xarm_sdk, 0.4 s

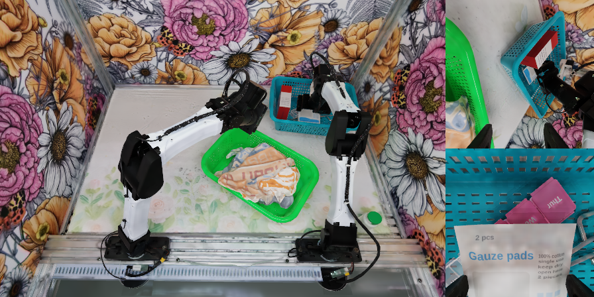R 566 -338 46, 33 -6 -94, -16 -99 1, 89. L 386 -85 222, 58 -45 -68, 53 -41 74, 47. Camera -183 27 888, 55 1 -84, 1 -100 0
right.set_servo_cartesian([565.7, -337.9, 46.0, 179.3, -19.3, -8.9])
right.set_gripper_position(818)
left.set_servo_cartesian([386.2, -85.5, 222.2, 132.6, -0.1, 52.4])
left.set_gripper_position(432)

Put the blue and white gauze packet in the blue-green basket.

right.set_servo_cartesian([574.2, -335.1, 47.8, 180.2, -21.9, -8.7])
right.set_gripper_position(850)
left.set_servo_cartesian([386.2, -85.5, 222.3, 132.7, -0.1, 52.3])
left.set_gripper_position(444)
